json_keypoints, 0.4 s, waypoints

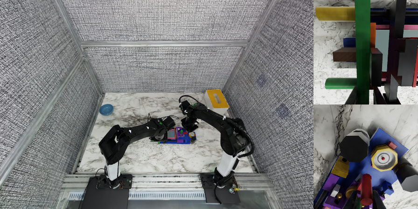R 300 -153 87, 0 1 -100, -85 -52 0, 21. L 249 41 70, 23 -1 -97, -2 -100 0, 19. Camera -138 52 897, 64 0 -77, 0 -100 -1
{"right": {"points": [300.0, -154.3, 206.5, 317.3, -142.8, 86.6, 282.6, -163.9, 86.5]}, "left": {"points": [221.2, 41.7, 186.6, 248.1, 21.2, 69.8, 249.0, 60.3, 69.7]}}

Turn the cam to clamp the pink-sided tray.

{"right": {"points": [313.7, -148.6, 203.4, 327.2, -133.6, 83.3, 298.3, -162.4, 83.4]}, "left": {"points": [221.6, 41.5, 181.6, 248.7, 32.6, 64.6, 248.9, 52.6, 64.9]}}
